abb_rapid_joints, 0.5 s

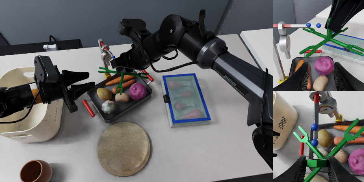R joints 28 107 -91 33 51 -15, 408 -41 224, 31 56 -77, 43 -81 -41, 30. L joints -15 104 -58 84 -57 -53, 387 73 206, 39 -88 -26, -91 -40 -1, 33. Camera 60 -30 639, 53 -7 -85, -14 -99 0
T_ROB_R: MoveAbsJ [27.7,106.8,-90.9,32.9,51.1,-15.3], vmax, fine, tool0;
T_ROB_R: g_MoveTo 30.0;
T_ROB_L: MoveAbsJ [-15.3,103.8,-58.4,84.1,-57.1,-53.3], vmax, fine, tool0;
T_ROB_L: g_MoveTo 33.4;

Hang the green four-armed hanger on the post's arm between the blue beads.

T_ROB_R: MoveAbsJ [27.8,108.1,-92.9,32.9,51.4,-14.6], vmax, fine, tool0;
T_ROB_R: g_MoveTo 0.0;
T_ROB_L: g_MoveTo 33.9;
